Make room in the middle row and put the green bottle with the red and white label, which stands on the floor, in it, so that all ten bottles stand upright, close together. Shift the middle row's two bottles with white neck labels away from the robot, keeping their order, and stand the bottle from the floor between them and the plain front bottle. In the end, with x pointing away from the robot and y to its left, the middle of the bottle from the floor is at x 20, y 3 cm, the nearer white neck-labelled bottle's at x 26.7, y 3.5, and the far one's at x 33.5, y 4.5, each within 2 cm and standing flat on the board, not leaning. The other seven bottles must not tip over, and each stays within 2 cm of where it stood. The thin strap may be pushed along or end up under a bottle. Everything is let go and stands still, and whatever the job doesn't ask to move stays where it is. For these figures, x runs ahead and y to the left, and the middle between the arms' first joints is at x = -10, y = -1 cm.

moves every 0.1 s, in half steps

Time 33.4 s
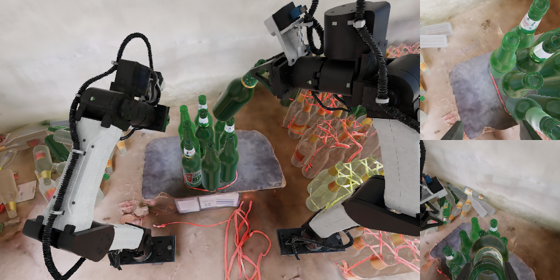C555 R523579351435541564570501571028 L458626357513581557597502476050

R448496472503480501490 L462496479504510498500
R443514479500482496490 L456498475501510497500
R432526480496480493490 L442500469501508497500
R436546498491486487490 L445496465503510496500
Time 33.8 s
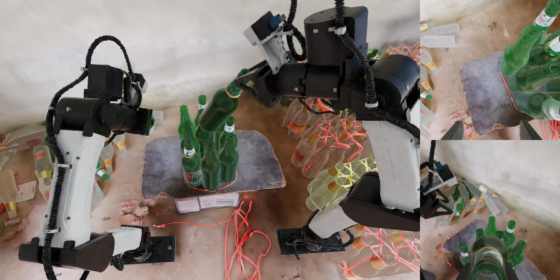C555 R514581346429544555561501579028 L448624354512579560597502478050

R450562521488496481490 L457498463501514497500
R460570531487500479490 L467502470498514496500
R470562526488502481490 L479506477498514496500
R479556517490502480490 L496508484496514496500
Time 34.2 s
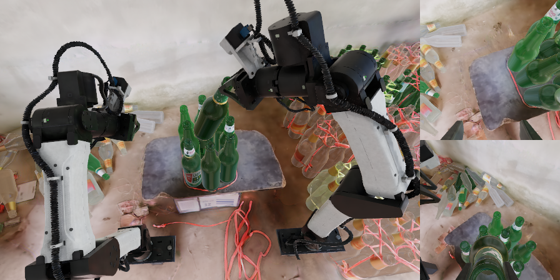C555 R507589350431552550560502580028 L440623349513578561597503477050

R487550513491502482490 L508508489496514496500
R489548510491502482490 L513508494496510496500
R495540507493502486490 L510506497496508496500
R497532504494502487490 L508506498496506496500
